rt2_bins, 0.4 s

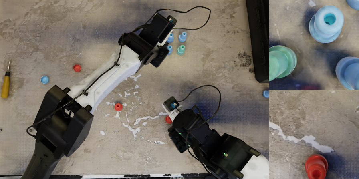R 193 -121 52, 35 24 -90, 56 -83 0, 39. L 448 -71 19, 34 -28 -89, -64 -77 0, 27. Camera 155 11 752, 21 -1 -98, -2 -100 1

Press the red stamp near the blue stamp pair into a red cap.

0 131 131 120 128 128 128 146 128 129 127 127 128 128 154
